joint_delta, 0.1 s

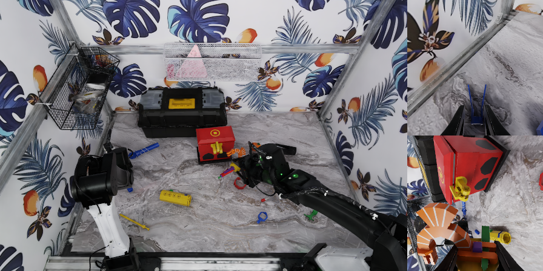R joints 35 74 49 -11 -7 92, 306 -60 194, 58 56 -59, -51 -31 -80, 41. L joints 12 117 43 39 -24 -12, 428 469 26, 65 57 -51, 63 -77 -7, 25. Camera -122 54 900, 63 1 -78, 1 -100 0

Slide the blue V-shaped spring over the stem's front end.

R500500500500500500459 L501515500507511513499
